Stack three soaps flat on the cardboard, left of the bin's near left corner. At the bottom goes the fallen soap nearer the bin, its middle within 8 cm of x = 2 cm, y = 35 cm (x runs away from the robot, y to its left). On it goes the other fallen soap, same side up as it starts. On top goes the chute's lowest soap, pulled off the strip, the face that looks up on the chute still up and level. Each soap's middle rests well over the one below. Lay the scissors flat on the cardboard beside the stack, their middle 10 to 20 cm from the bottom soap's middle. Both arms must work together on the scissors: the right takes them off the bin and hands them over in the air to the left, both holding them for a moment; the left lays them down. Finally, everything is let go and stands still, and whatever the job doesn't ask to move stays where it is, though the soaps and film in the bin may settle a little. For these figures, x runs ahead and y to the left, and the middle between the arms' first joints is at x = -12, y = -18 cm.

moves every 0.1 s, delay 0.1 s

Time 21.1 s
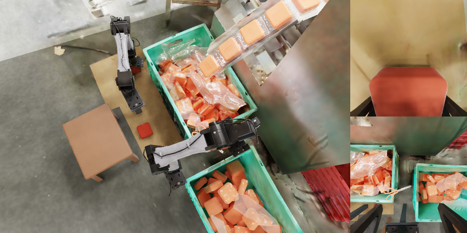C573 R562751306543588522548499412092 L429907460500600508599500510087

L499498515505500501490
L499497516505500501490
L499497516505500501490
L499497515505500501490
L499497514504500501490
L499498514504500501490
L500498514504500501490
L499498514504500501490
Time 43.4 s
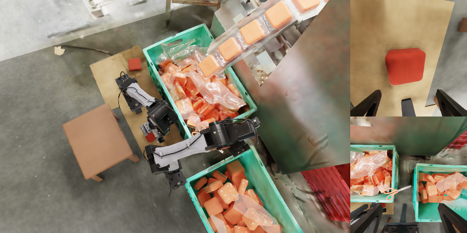C573 R562751306543588522548499412092 L462890344479597490417477450091

L502503497
L502501497
L501500498
hold
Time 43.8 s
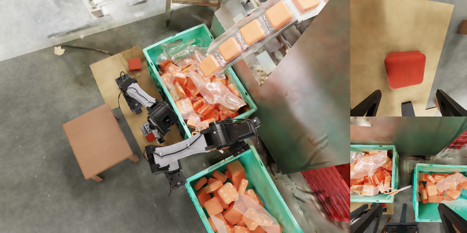C573 R562751306543588522548499412092 L463891342479597488416476451091

hold
hold
L499509504
L499518506
L499527506
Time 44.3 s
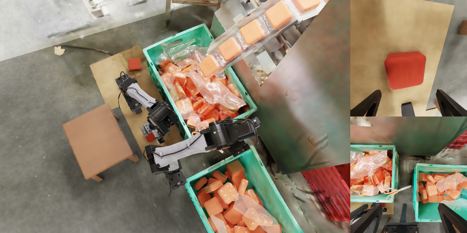C573 R562751306543588522548499412092 L462892343479597488416476451091

L502528502
L504518498
L502510496
L499505495
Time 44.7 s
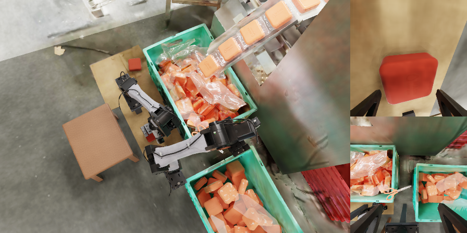C573 R562751306543588522548499412092 L462900344478597489417476450091

L496506494501501496500
L493507494503500494500
L494509495506500490500
L498510499507498488500
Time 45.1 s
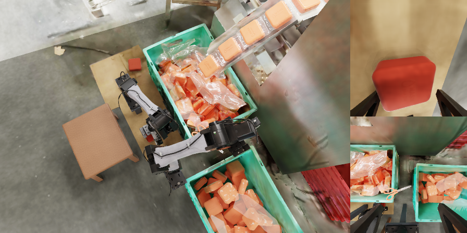C573 R562751306543588522548499412092 L460902342481598489415478453091

L501509501507496489500
L504509502506495489500
L505509501506496489500
L506510501506497488500
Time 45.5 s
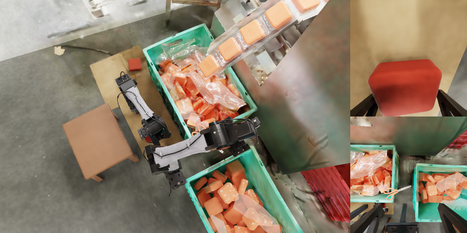C573 R562751306543588522548499412092 L458905342490599495413488452092

L507508501506497489500
L507505501504497492500
L507502501503496494500
L507501501502497495500
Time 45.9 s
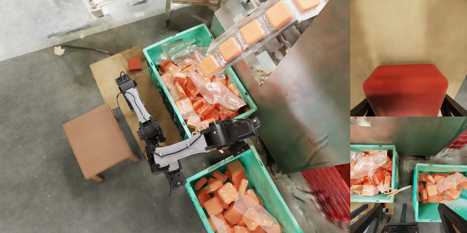C573 R562751306543588522548499412092 L458907341496600498413495451092

L506501502502498496500
L506500502502499496500
L505500502502499496500
L503500503502499497500
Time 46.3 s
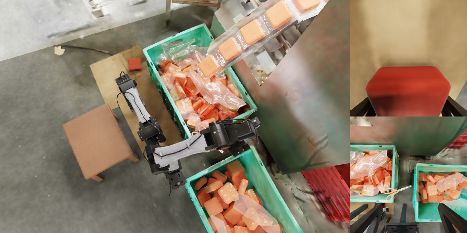C573 R562751306543588522548499412092 L459907341497600499414497450092

L502500502
hold
hold
hold
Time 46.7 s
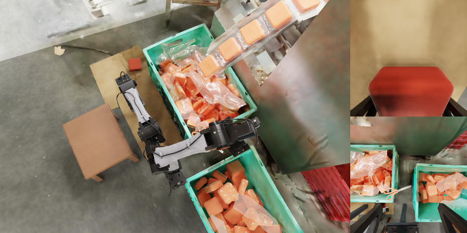C573 R562751306543588522548499412092 L460907341499600500414499449092

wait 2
L501500501501500500460
L501500501500500500460
L500500501500500500460
L500500501500501500460
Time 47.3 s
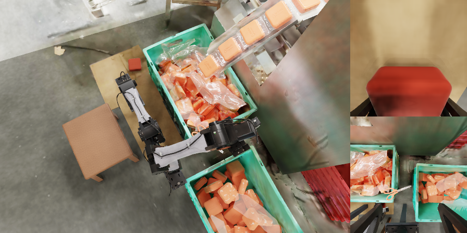C573 R562751306543588522548499412092 L460907341499600500414499449087

L500500501500501500460
L502483496
L505465492
L505444498503494502490
L504429502503488504490
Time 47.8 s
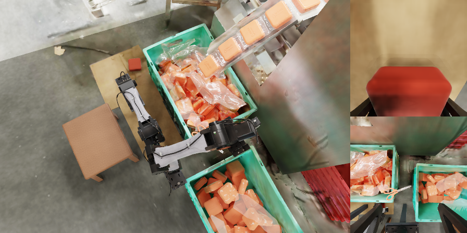C573 R562751306543588522548499412092 L460903342500600501414501449087

L503430510504481507490
L498435523506476510490
L494434527506475512490
L492429525504476513490
